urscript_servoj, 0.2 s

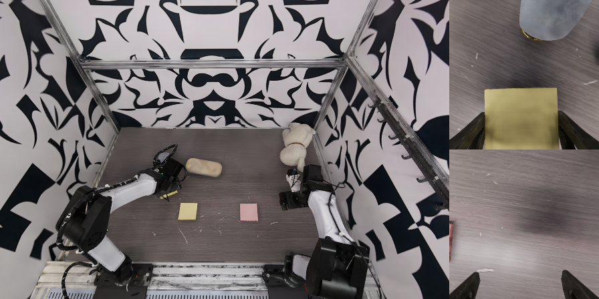R joints -14 72 47 -49 -8 -21, 255 -338 95, 32 6 -95, 17 -99 -1, 89. L joints -28 96 57 -33 -23 -49, 339 205 56, 42 22 -88, 44 -90 -2, 75. Camera -118 -66 901, 62 1 -78, 1 -100 0
servoj([-0.2411, 1.2493, 0.8180, -0.8480, -0.1377, -0.3604]) # right
rq_move(3) # right
servoj([-0.4900, 1.6842, 0.9933, -0.5697, -0.4037, -0.8612]) # left
rq_move(41) # left

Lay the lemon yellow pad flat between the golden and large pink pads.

rq_move(0) # right
servoj([-0.6408, 1.6516, 1.0618, -0.6774, -0.4216, -0.9061]) # left
rq_move(155) # left
